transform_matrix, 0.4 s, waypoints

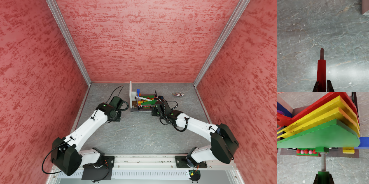R 330 -74 143, 67 29 -68, 10 -95 -31, 14. L 250 218 161, 34 9 -93, -6 -99 -12, 11. Camera -126 56 892, 64 -1 -77, 0 -100 1
right matrix: 0.735 0.097 0.672 0.330 -0.141 -0.947 0.290 -0.074 0.664 -0.308 -0.682 0.143; gripper: 0.014
left matrix: 0.937 -0.059 0.344 0.250 -0.096 -0.991 0.091 0.218 0.336 -0.118 -0.934 0.161; gripper: 0.011

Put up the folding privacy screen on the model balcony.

right matrix: 0.736 0.008 0.677 0.322 -0.200 -0.953 0.228 -0.062 0.647 -0.303 -0.700 0.194; gripper: 0.000
left matrix: 0.780 0.118 0.615 0.284 0.213 -0.974 -0.082 0.165 0.589 0.195 -0.784 0.163; gripper: 0.000
